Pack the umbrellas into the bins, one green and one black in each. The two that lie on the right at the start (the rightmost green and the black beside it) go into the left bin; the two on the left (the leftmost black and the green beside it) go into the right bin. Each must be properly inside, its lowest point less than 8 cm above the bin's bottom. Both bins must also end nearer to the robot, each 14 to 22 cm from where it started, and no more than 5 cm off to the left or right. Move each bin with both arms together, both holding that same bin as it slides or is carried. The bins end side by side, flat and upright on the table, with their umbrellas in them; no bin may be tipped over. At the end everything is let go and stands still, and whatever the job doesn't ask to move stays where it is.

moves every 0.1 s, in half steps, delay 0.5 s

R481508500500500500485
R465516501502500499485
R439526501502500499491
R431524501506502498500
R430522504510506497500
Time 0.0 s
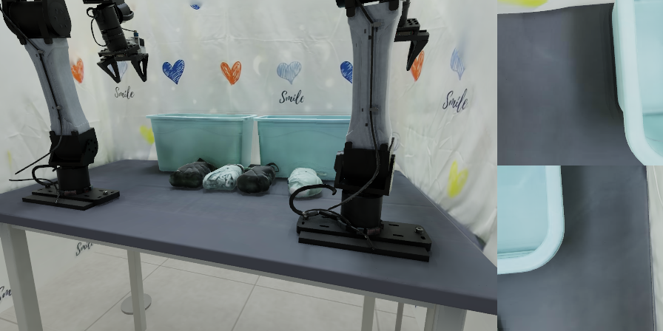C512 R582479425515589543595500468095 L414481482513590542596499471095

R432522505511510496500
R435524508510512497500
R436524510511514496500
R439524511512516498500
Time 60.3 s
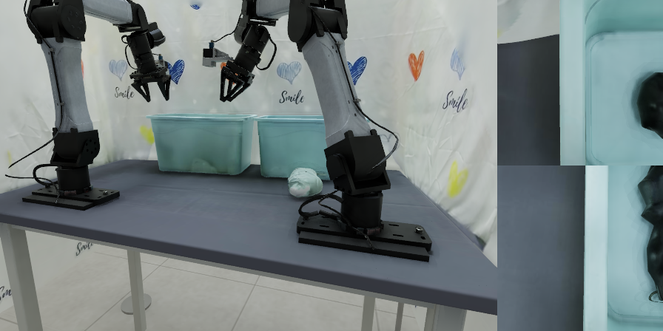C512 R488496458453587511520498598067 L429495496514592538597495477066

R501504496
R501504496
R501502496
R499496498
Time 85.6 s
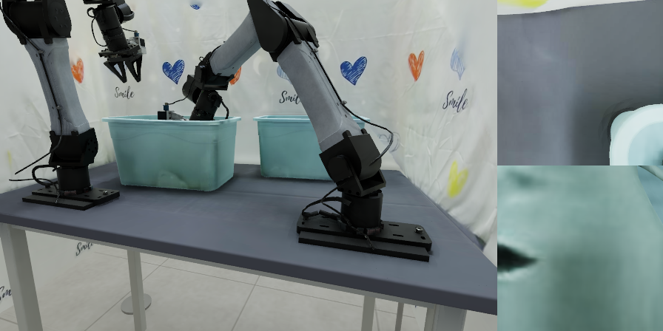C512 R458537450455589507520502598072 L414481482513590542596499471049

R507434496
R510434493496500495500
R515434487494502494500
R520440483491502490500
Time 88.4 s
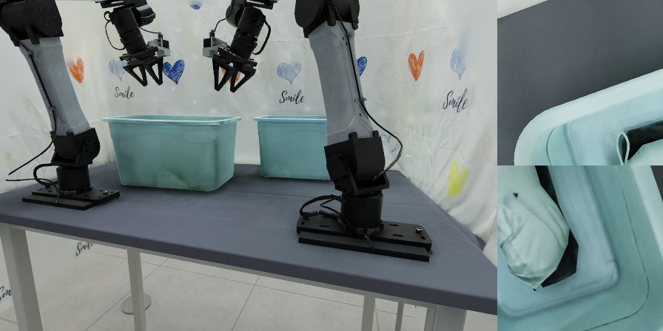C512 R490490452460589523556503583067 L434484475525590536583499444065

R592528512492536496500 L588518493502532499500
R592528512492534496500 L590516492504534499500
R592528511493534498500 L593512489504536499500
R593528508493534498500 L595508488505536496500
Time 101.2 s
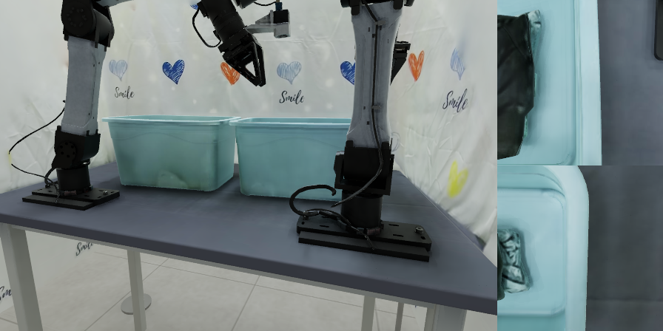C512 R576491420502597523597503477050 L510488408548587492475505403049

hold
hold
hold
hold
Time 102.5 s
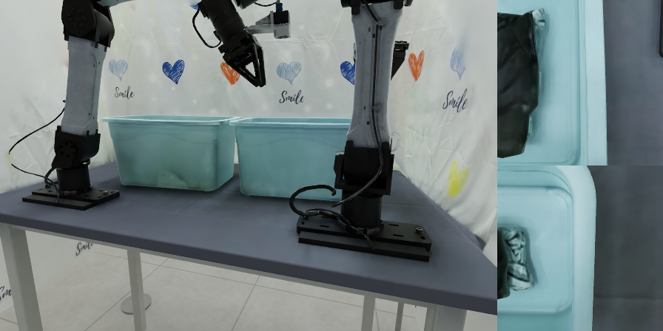C512 R575490420502597523597504476050 L510488409548587493475506403049

done
